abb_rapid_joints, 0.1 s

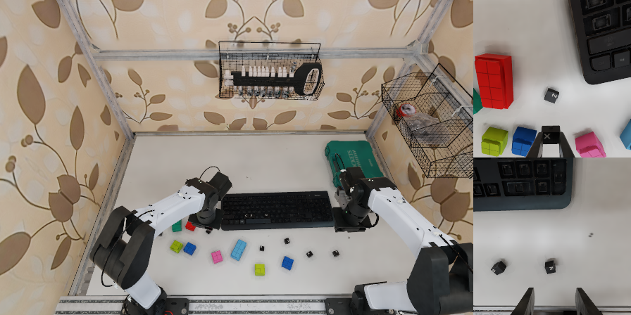R joints 6 80 57 -67 1 6, 221 -284 104, -1 0 -100, 0 -100 0, 36. L joints -33 94 62 -56 -6 -19, 249 162 74, 8 6 -99, -24 -97 -8, 14. Camera -123 52 905, 63 1 -78, 0 -100 -1
T_ROB_R: MoveAbsJ [6.0,79.8,56.9,-67.1,0.5,6.2], vmax, fine, tool0;
T_ROB_R: g_MoveTo 35.7;
T_ROB_L: MoveAbsJ [-33.3,93.9,62.4,-56.3,-5.8,-19.2], vmax, fine, tool0;
T_ROB_L: g_MoveTo 14.1;

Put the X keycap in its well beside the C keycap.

T_ROB_R: g_MoveTo 36.2;
T_ROB_L: MoveAbsJ [-38.5,102.6,70.4,-55.9,-10.1,-31.0], vmax, fine, tool0;
T_ROB_L: g_MoveTo 0.0;
